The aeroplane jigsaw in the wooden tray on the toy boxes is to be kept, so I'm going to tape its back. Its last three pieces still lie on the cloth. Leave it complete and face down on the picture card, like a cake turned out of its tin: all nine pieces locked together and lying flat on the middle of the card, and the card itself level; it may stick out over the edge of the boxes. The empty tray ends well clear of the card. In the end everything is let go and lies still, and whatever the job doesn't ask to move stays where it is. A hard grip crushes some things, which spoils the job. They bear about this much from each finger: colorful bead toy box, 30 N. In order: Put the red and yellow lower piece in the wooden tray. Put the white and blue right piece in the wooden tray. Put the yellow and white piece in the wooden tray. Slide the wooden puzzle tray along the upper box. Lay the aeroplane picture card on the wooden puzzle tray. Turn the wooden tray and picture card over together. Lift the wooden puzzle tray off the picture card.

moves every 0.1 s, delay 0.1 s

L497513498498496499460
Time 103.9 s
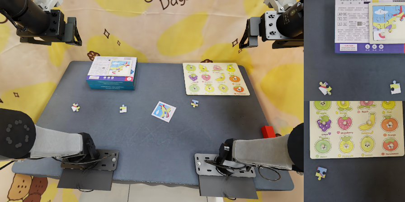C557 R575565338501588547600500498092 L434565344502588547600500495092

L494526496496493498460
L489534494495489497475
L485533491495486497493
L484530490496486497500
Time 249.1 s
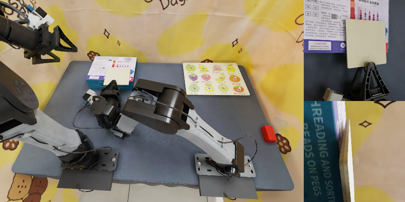C557 R458619351501499600503400499032 L428578347544581540588454497091

R504502495
R504501496
R502498497
R501496499
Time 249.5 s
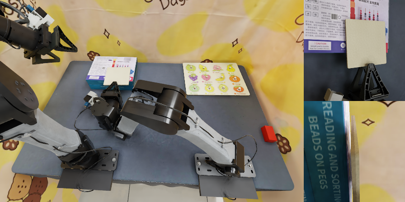C557 R459621350501500600500400500032 L428578347544581540588454497091

R500495500
R500494500
R500494500
R500495500
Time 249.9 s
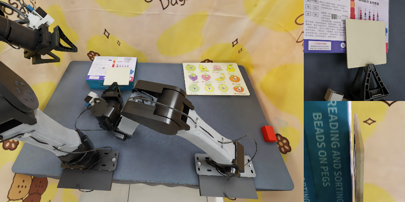C557 R459620350501500600500400500032 L428578347544581540588454497091

R500497500
hold
hold
hold
R500500500500500500469
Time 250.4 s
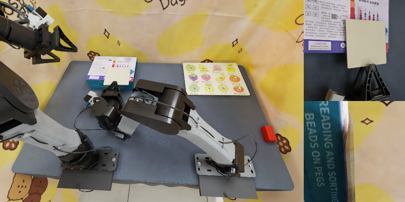C557 R459620350501500600500400500032 L428578347544581540588454497091

R500500500500500500469
R499500500500500500489
hold
hold
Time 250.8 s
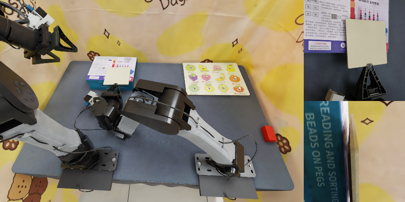C557 R459620350501500600500400500004 L428578347544581540588454497091

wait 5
R500498500
R500496500
R500494500
R500492500
R500487500
R500484500
R500478500
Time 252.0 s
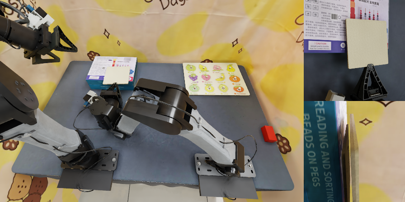C557 R459617350501500600499400500004 L428578347544581540588454497091

R501474500
R501480500
R501489500
hold
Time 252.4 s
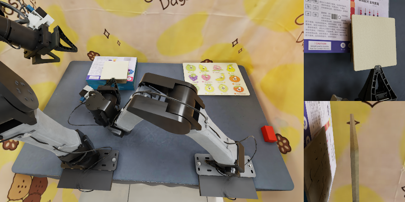C557 R458610350501500600501400500004 L428578347544581540588454497091

R502503500
R502502500
R502502500
R502502500
R501502500
hold
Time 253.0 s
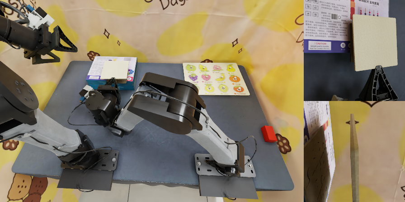C557 R458611350501500600500400500004 L428578347544581540588454497091

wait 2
R506489500500499500497
R512478500
R522466499500498501497
R528459500501497503497
